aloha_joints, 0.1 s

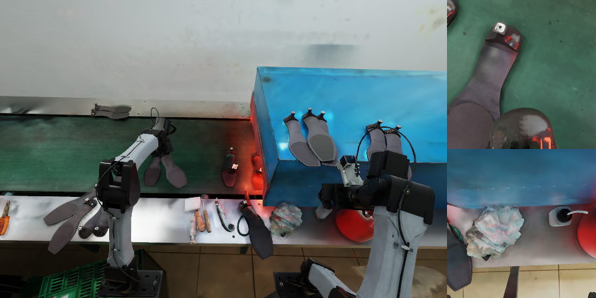R joints -23 62 90 -92 -10 -18, 187 -356 314, 47 -1 -88, -3 -100 0, 92. L joints -7 126 108 -46 -16 -27, 534 292 110, 46 22 -86, 41 -91 -1, 13. Camera -109 2 856, 67 -1 -75, 0 -100 2
[-0.117, 2.201, 1.888, -0.797, -0.273, -0.479, 0.14, -0.396, 1.085, 1.574, -1.603, -0.169, -0.321, 1.00]

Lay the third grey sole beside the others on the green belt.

[-0.115, 2.420, 2.138, -0.790, -0.089, -0.135, 0.00, -0.396, 1.085, 1.574, -1.603, -0.169, -0.321, 1.00]
